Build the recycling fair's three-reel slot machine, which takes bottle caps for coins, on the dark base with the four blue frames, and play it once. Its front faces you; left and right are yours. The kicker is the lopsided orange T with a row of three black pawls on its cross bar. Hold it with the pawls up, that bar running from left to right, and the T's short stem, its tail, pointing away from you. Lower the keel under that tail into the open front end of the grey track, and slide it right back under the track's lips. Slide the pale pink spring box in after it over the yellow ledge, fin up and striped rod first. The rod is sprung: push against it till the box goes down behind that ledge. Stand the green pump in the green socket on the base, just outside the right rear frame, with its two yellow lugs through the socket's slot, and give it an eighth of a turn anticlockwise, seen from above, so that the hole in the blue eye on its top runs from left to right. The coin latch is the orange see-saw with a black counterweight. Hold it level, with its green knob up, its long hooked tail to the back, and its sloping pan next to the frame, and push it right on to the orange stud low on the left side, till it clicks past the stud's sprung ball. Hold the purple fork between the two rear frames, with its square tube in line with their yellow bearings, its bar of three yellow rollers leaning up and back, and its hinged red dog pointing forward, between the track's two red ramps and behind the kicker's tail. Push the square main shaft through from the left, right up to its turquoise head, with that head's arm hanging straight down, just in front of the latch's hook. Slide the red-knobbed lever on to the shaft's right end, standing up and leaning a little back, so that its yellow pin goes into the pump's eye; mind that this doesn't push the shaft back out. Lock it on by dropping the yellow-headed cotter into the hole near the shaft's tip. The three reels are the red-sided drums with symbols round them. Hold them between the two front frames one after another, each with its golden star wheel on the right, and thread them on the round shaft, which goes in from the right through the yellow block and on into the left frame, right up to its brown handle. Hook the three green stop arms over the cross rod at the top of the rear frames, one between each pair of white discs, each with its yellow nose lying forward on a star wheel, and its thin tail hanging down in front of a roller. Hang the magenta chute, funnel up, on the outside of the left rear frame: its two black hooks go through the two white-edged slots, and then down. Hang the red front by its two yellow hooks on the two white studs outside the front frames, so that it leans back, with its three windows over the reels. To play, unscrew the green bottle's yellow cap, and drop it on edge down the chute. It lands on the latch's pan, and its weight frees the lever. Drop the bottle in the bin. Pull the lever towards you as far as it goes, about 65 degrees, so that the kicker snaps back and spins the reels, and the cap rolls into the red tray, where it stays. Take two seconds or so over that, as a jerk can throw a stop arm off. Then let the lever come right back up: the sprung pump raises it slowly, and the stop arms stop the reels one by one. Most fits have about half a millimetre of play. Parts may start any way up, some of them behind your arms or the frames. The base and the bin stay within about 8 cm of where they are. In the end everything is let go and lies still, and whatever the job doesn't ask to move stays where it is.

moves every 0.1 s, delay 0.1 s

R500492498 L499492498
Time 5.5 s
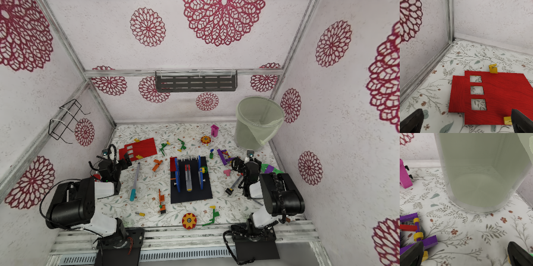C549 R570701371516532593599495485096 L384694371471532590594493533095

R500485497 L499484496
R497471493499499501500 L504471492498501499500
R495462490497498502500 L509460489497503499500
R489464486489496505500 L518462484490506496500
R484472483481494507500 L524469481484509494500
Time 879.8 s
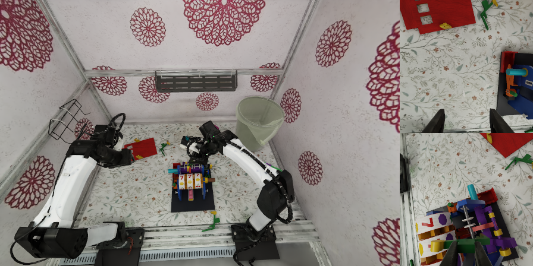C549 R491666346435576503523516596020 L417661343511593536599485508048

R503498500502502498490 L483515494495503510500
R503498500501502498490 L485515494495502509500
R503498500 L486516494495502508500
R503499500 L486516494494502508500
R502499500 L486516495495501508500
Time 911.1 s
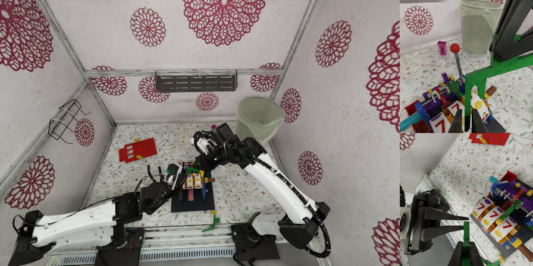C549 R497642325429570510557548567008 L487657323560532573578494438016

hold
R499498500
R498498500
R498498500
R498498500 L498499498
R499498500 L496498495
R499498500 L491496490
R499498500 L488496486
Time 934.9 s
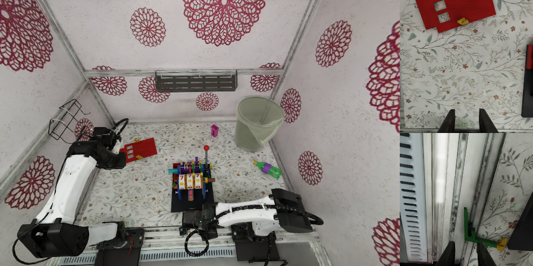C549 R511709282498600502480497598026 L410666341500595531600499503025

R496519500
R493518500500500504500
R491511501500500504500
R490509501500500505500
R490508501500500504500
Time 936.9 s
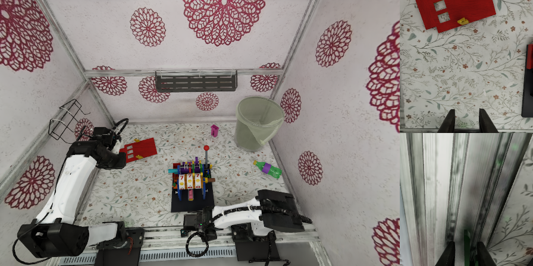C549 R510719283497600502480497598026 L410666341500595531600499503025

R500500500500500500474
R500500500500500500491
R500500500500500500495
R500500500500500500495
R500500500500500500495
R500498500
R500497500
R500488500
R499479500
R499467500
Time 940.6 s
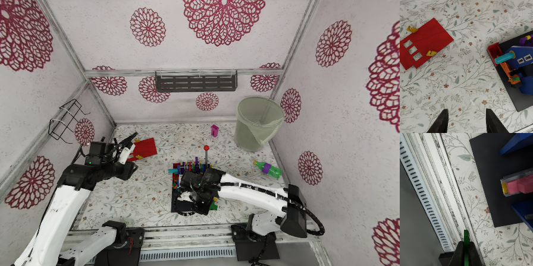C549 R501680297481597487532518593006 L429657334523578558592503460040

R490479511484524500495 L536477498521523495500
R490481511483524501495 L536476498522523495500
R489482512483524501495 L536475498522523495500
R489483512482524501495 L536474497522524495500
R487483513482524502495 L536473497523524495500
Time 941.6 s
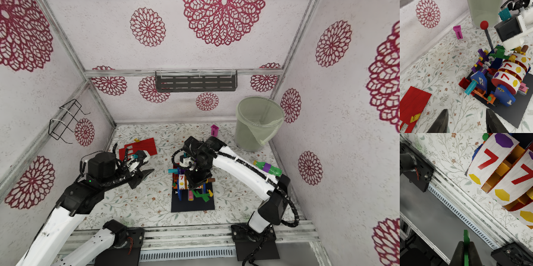C549 R492664312464589474574545551006 L451646329559551563561522424040

R484486515480523503495 L528473495519518494500
R483486515479523503495 L518478497514512495500
R483486516479523503495 L510483499510507496500
R483487517478523504495 L507485499508505496500
R482488518478522504495 L506487499507504496500
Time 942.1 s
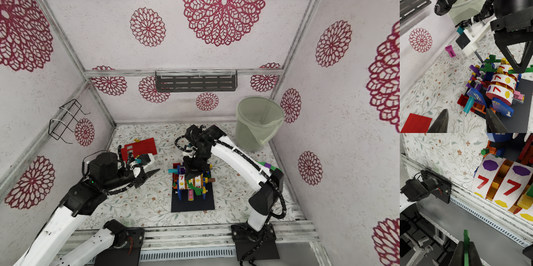C549 R487656321452582469582555515006 L458642328570541559550532419040

R482488518477522504495 L506488499506504496500
R481489519477521504495 L505490499505503497500
R481490519476521505495 L503493500504502498500
R481492520476521505495 L502496500
R480493521476521506495
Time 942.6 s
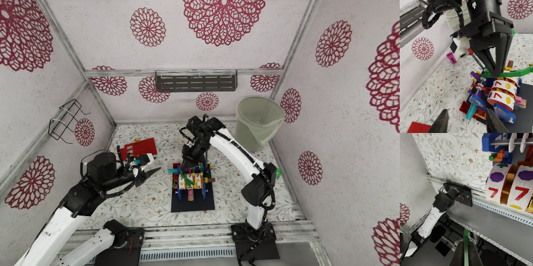C549 R482652328442574467581556484006 L459639328572536559548535419040

R478494524477520507495
R477495526477520508495
R476497527477519508495
R476499528477519509496
R477502528478517509496
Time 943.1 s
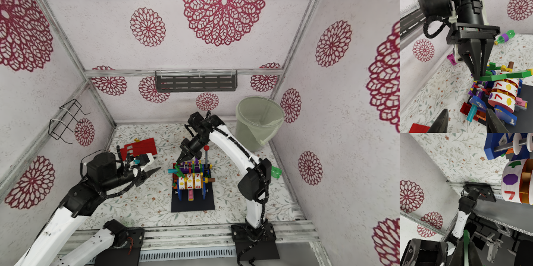C549 R476650337429562467569549447005 L459639328573535559548535420040

R479505526479515508496
R481508523481512507496
R483510519484510506496
R486510515487507506496
R488509513489506506496
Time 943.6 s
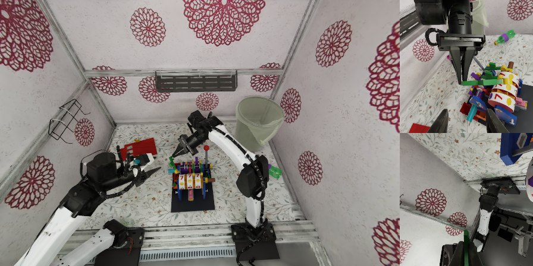C549 R471652345421553469556541428005 L459639328573535559548535420040

R489508513490505506496
R490509512491504506496
R490508512491504506496
R490509511492503505496
R492508508493502504496
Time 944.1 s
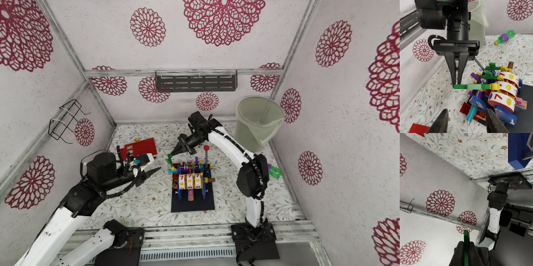C549 R469653348418549470550536422006 L460639328573535559548535420040

R493507506495500504496
R495507504496500503496
R495508503496499503496
R496508503497499503496
R496508503497499503496
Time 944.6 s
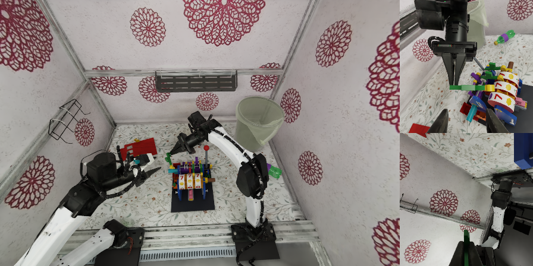C549 R468653349417547470548535420006 L460639328573535559548535420040

R497508503497499502496
R498504502
hold
R499498499
hold
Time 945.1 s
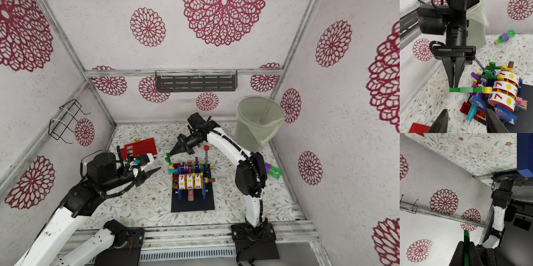C549 R467655350416545468548533419006 L459639328573536559548535420040

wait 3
L503502503
L506503506
L511506511499500501500
L514507515
L514505517500499500500
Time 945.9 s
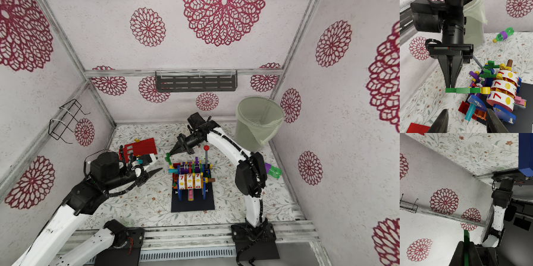C549 R467655350416545468548533419006 L462642329572539557546534418040

L510499513
L508495511502498497500
L508495510502498497500
L508494510502498496500
L506495509502499497500
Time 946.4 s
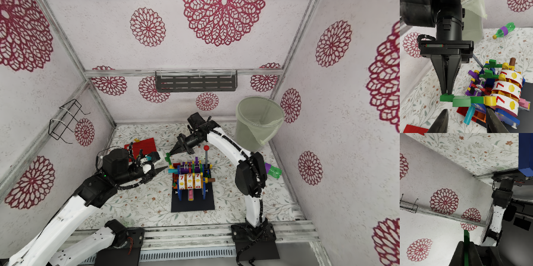C549 R467655350416545468548533419006 L465645333571542556546533418040

L506496509502499497500
L507496508502499497500
L508497509502499497500
L507497508502499497500
L504495507502499497500
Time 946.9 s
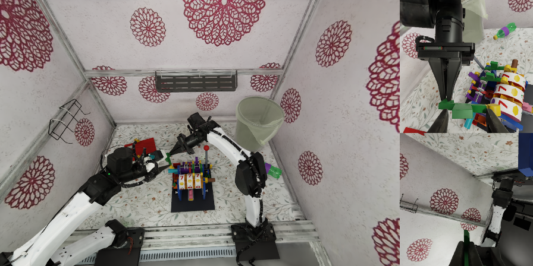C549 R467655350416545468548533419005 L467646335571542557546534418040

L503494505502499497500
L503495504501499497500
L503495504501499497500
L503495504501499497500
L502495504501499497500
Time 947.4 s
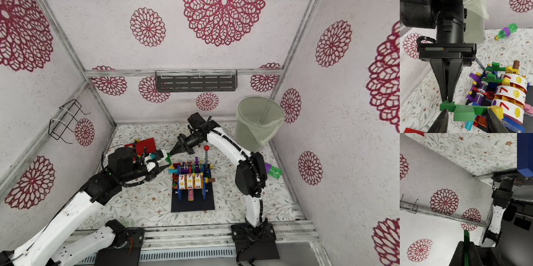C549 R467655350416545468548533419006 L467645335571541557547534418040

L502497503
L501498501
hold
hold
L499500499500500500460
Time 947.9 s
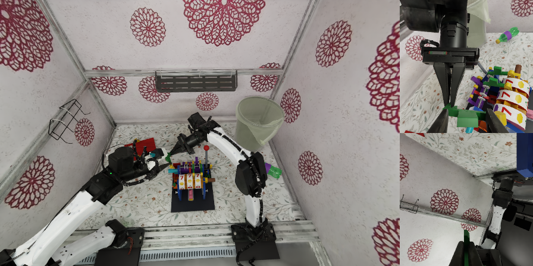C549 R467655350416545469548533419006 L468644336572538558548533419040

L499500499500500501461
L499500499500500501482
L499500499500500501482
L499500499500500501482
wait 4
R500499500501500500520
R500499500501500500520
R500499500501500500516
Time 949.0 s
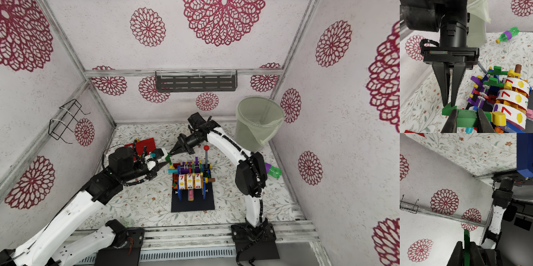C549 R467655350416545469548533419024 L468645336571540558548533419020

L500497500
L501495500
L501495501
R503498501 L501495501
R506497502 L501495501
R513494504 L501495501
R517491505 L501495501
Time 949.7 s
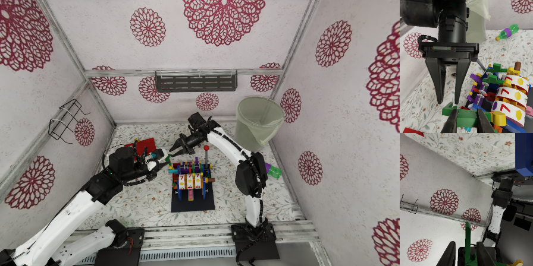C549 R468655349417545468549533419024 L468646336571541558548533418020

R516490507 L501496500
R515492506 L501497500
R512495503 L501498500
R511496502 L501498500
R510498503497499501500 L501498500
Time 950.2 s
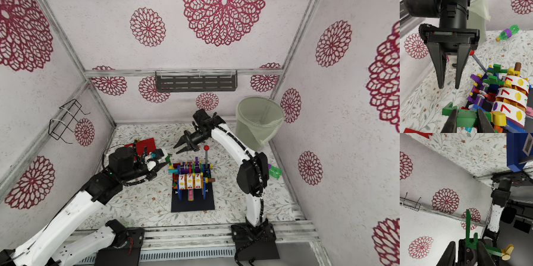C549 R474650352416546471548535420024 L468645336571540558548533419020

R509499503497499501500
R508500504497499501500
R507500504497498502500
R506501505496499502500
R503505504496499501500
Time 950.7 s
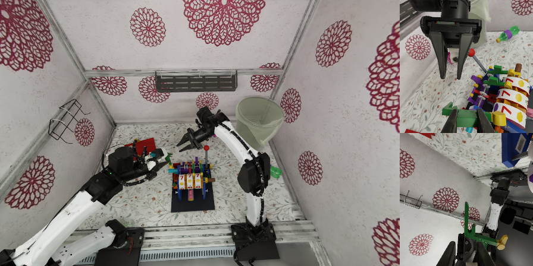C549 R477648352416547471548537420024 L468645336571539558548533419020

R501508504495499501500
R499508504495499501500
R499508504496499501500
R498508505496499501500
R498508505496499501500
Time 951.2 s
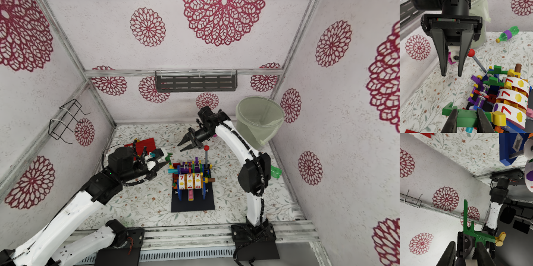C549 R478647352416546471548536420024 L468644336571539558548533419020

R499507505496499501500
R500505502
hold
R500498499
hold
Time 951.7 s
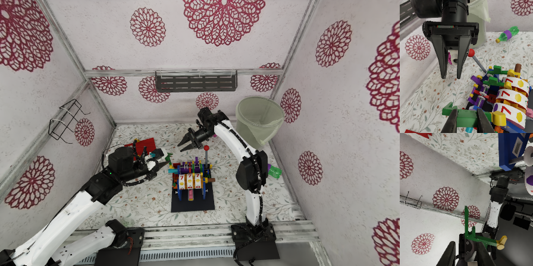C549 R478650354416545468548533419024 L468644336572539558548533419019

hold
hold
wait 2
R503500503503500499500 L504502503497501501490
R506499507505500498500 L508504505493501503490
R515499514510501497500 L516506511486502506490
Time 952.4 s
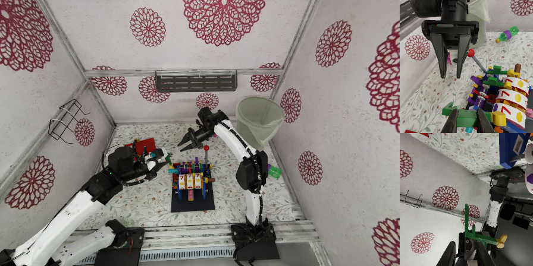C549 R478648354416544469548535420024 L469644337572540557547533418019

R522501520513501494500 L520511513480503509490
R531506524517502490500 L522516512475503511490
R536508525521501488500 L521522509472503512490
R541511521522500485500 L520524505470503513490
R543512519524499484500 L518525503469503513490
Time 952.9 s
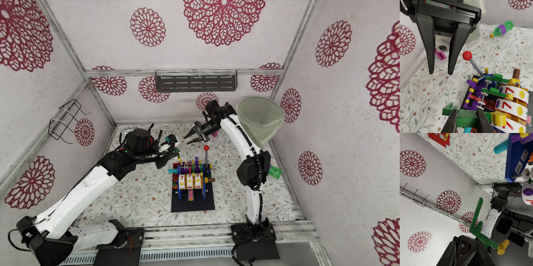C549 R487645362417551480548549427024 L478644345570555546542520411019

R544515515524498482500 L516526501469503513490
R545516512524497480500 L515526499469503513490
R546512507525496479500 L511525495472503513490
R548508502526495479500 L507523492475503511490
R550505497526494478500 L501523487478502510490
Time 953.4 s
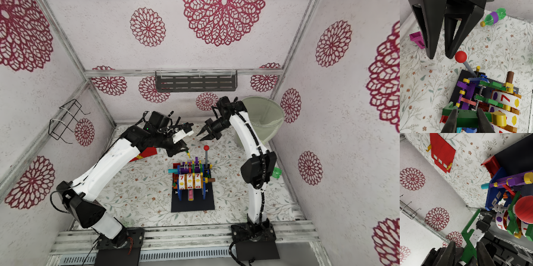C549 R503650369428569496559559445024 L488648353564573524537499407019

R551506496526494478500 L499522486481501509490
R551508496525493476500 L497528484485501507490
R551510497524492475500 L496534483488500506490
R551510499524492474500 L496540483490500505490
R552511498523491474500 L496538484492500503490
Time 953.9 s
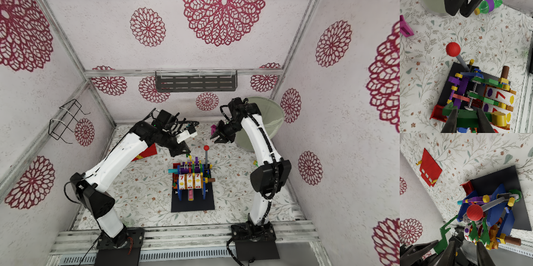C549 R519651366442581508574556464024 L488654351560578515536490407019

R553511495521491473500 L497529487496499501490
R554511494520491472500 L498523489
R540508497516493478500 L499514491
R539508494514493478500 L499509493
R541510492514493477500 L498505495
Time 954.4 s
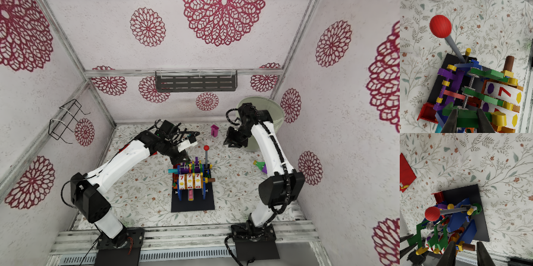C549 R535656362461590520589542483024 L488665348560579512535488407019

R538510492511495479500 L496505493497499501490
R540509488511495479500 L495506492496499502490
R539509487511494478500 L494507491496499502490
R539512484509495478500 L495506492496500502490
R535509486508495480500 L496505493496500502490
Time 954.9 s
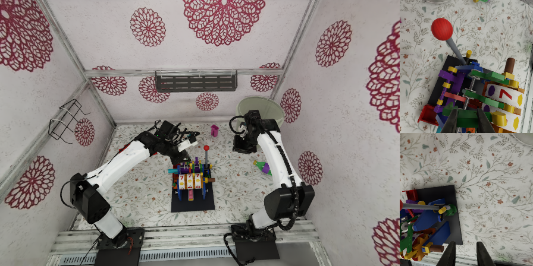C549 R547660355477594525597525495024 L489665348560579513536488407020

R531507490507496482500 L497503495497500502490
R527507491506497485500 L498503496
R523507493505498487500 L499502497
R521505494505499488500
R518504496505500489500
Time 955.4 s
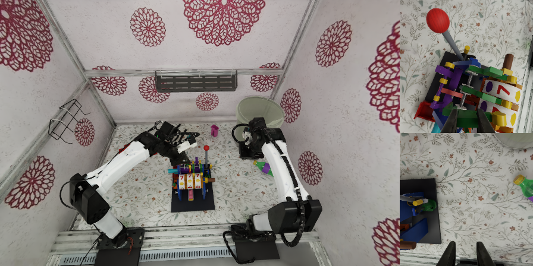C549 R554663349488595528599512502024 L488666347559580511536486408020

R517503497504501490500
R517503497504501491500
R517504497504501491500
R516504496504501491500
R513503499504501492500
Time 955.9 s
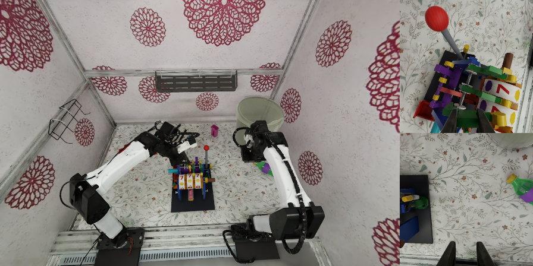C549 R557664347492595530600507505024 L488666346559580511536486408020

R512501501503502493500
R511501503503502494500
R510501503503503495500
R510501503503503495500
R509501503503503495500
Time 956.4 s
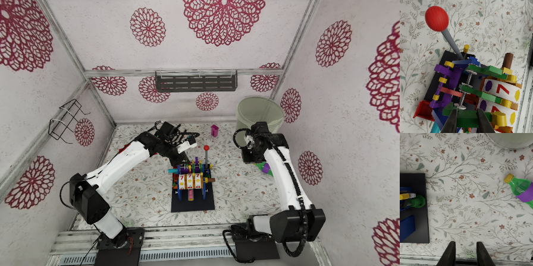C549 R558665346494595531600505506024 L488666346559580511536486408020

R508501502502502496500
R506500501502502497500
R503500501
hold
hold
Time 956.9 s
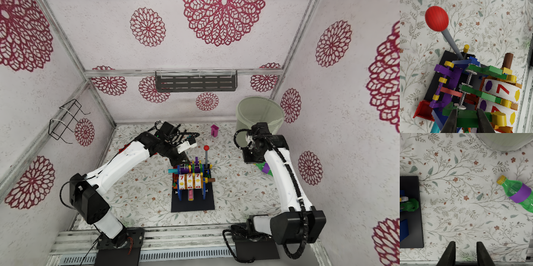C549 R561665347499594533600500504024 L488666346559580511536486408020

hold
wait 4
L500500499
L500500498
L500501496499500499490
L499501494
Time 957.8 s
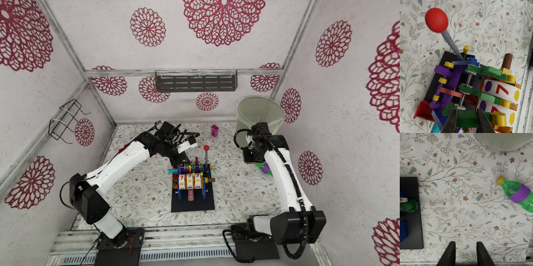C549 R561665347499594533600500504024 L488666346559580511536486408020

L497501495
L495502495499501499490
L493502495500502499490
L492502494500504499490
L492501493500507498490
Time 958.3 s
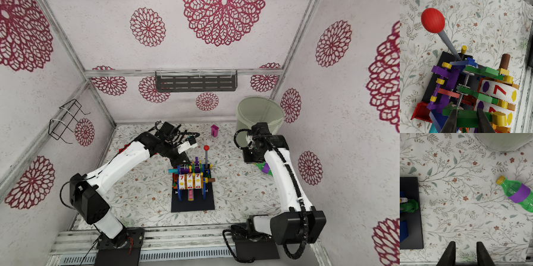C549 R561665347499594533600500504024 L488666346560580509535485408020

L492501493500510498490
L491502492500512499490
L492503491500513499490
L493503491499514499490
L494503492498514499490
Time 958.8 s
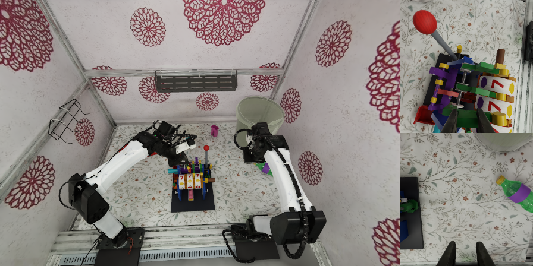C549 R561665347499594533600500504024 L487665345562578505525486404020

L495503493498514499490
L496504492498515499490
L496504492498511499490
L497504493497508499490
L497504493497505499490
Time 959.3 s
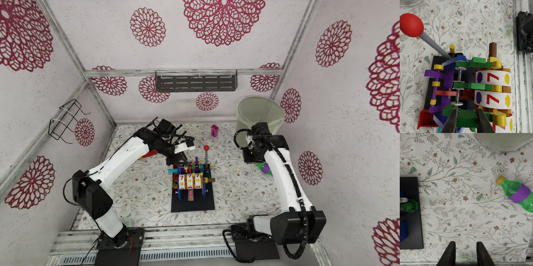C549 R561665347499594533600500504025 L486665344563578497511487402020

L498503494496503500490
L498504494496503500490
L498504494496502500490
L498503495497502499490
L499502498
